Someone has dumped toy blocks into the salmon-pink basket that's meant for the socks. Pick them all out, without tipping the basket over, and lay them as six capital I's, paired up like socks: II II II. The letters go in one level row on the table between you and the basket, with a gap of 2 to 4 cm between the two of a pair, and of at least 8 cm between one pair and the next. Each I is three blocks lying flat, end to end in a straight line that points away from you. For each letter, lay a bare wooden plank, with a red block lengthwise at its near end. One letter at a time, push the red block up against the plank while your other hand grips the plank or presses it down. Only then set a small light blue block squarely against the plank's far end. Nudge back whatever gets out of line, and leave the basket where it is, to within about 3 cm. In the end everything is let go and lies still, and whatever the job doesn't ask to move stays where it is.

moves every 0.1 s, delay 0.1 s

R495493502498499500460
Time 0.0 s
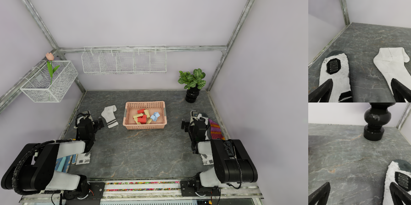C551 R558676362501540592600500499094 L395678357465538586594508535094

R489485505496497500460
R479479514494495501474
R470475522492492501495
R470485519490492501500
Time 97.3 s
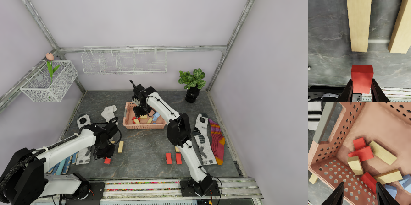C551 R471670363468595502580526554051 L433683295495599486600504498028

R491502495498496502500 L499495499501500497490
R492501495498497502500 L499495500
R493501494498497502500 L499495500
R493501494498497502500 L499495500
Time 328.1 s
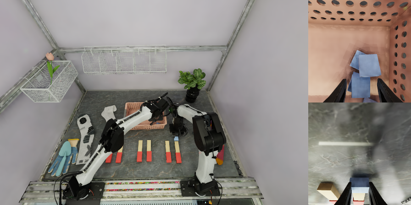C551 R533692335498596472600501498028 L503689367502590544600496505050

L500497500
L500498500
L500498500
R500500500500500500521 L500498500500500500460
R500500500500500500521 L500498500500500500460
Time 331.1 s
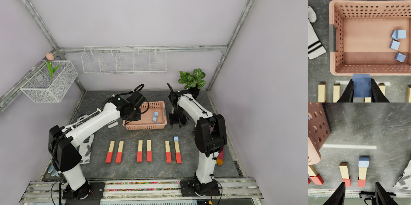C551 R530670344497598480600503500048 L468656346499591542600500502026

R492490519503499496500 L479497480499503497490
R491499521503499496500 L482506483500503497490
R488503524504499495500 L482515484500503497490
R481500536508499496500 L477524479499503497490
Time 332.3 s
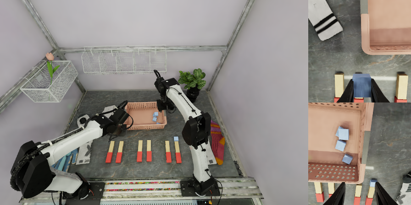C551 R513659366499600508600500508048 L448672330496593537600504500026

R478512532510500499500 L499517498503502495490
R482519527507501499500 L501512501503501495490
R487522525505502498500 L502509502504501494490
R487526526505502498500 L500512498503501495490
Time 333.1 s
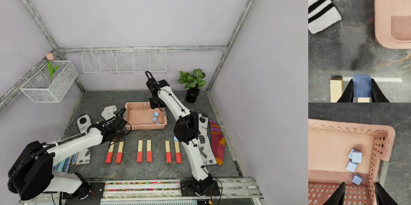C551 R502665378499598519599499510048 L445684327498592539600503500026

R497520513 L502498500502501496490
R497523513 L502499499501501496490
R496524512 L502499499501501496490
R497525511 L502499499501501497490
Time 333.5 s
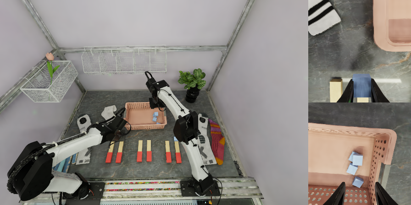C551 R501666379499598521599499510048 L446684328498592540600502500026

R497527510499501497500 L502499499501501497490
R498525509499501497500 L502499499501501497490
R498521509 L501499499501501497490
R499515508 L501499499501501497490
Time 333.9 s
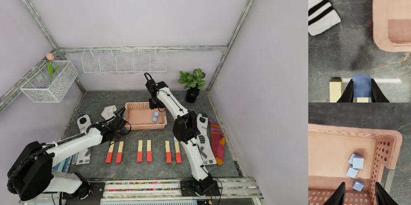C551 R501669380500598520599498510048 L446684328498592540600502500026

R499511508 L501499499501501497490
R499511508 L502499498501501497490
R499511508 L502499499501501497490
R499511508 L501499499500501497490
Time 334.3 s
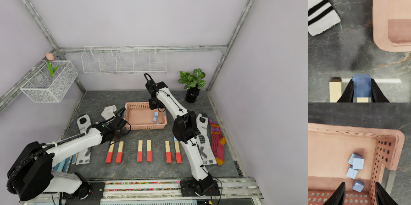C551 R501670380500598519599498510048 L446684328499592540600501500026

R499511508 L501499499500501497490
R499511508 L501499498
R499511508 L502499498
R499510508 L502499498
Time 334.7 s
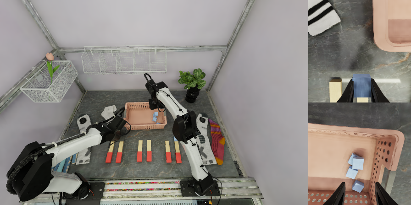C551 R501671380500598519599498510048 L446684328499592540600501500026

R498509507 L502499498
R498508507 L501499499
R499508507 L501499499
R499508506 L501500499
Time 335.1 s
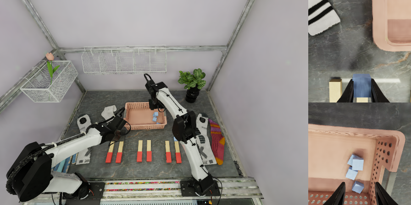C551 R501671380501598519599497510048 L446684328500592540600500500026

R499508506
R499508506
R499508506
R499508506
R499508506
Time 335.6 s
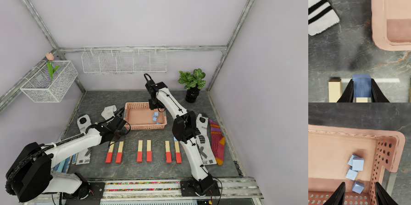C551 R501671380501598519599497510048 L446684328501592540600500499026

R499508506
R499508506
R499508506
R499508506
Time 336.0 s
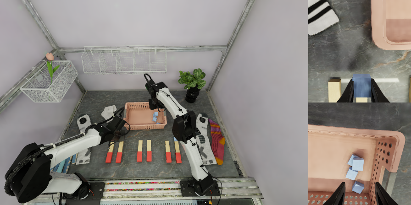C551 R501671380501598519599497510048 L446684328502592540600499499026

R499507505
R499505504
R500501502
hold
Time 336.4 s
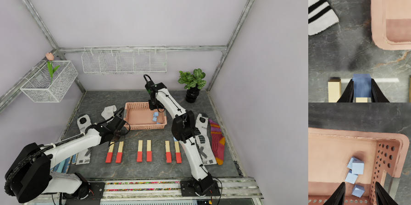C551 R501673381502598519599496509048 L446684328502592540600499499026

hold
hold
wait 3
R500502499504502500505 L490503502
R500506498508504499505 L480507505502500501490
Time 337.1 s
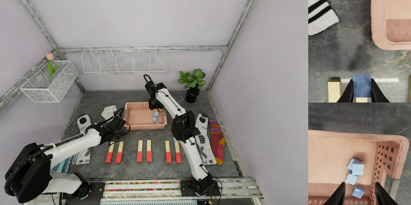C551 R500674382502598520600496509049 L446684328502592540600499499026

R499506498513506498500 L470512507
R495494504519507499500 L468513509503501500490
R492482512520505502500 L481507509504502500490
R494481515521506502500 L488507508504503499490
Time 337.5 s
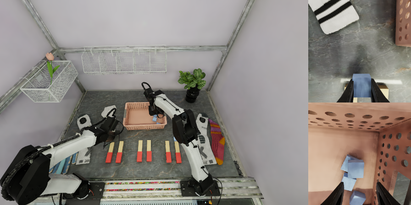C551 R501683377509597523599490505052 L435688328499592540600500503026

R497486514522508501500 L493508507504504499490
R500496511517507500500 L495510503503503499490
R498499512513505501500 L498510501502502499490
R497497516510503502500 L504507501502502499490
